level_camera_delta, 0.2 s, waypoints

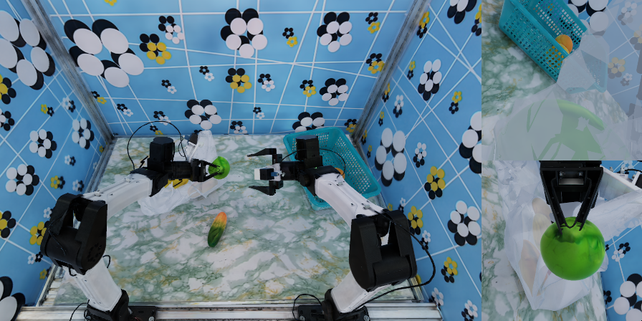R 32 645 484, -93 30 22, -4 -66 75, 93. L -87 675 516, 92 29 25, 39 -68 -62, 66. Camera 879, -1 77 63, 100 1 0

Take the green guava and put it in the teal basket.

R436513535502503500501 L499502501500499501460
